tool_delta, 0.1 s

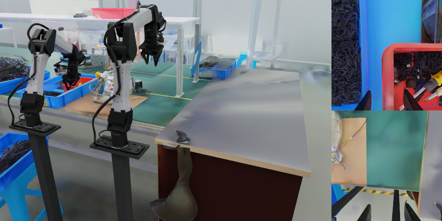R -68 289 1250, 0 95 32, 92 13 -38, 39. L -585 505 1536, -31 92 24, 34 -13 93, 39. Camera 556, 0 40 92, 100 0 0

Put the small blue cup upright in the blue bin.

R500500500500500500501 L500504499499499500501
